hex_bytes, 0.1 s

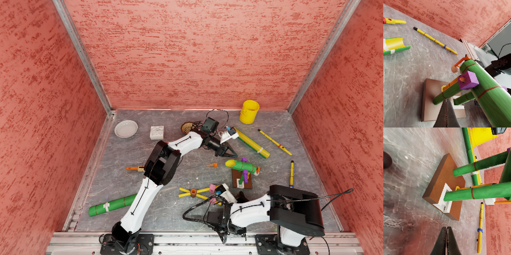R 229 845 306, 37 44 82, 53 -82 20, 0. L 211 779 466, 87 30 -39, -18 -54 -82, 0. Camera 883, 1 77 63, 100 -1 0

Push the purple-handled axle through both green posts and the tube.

8008008008058087FDFFF800800800800800800FFF
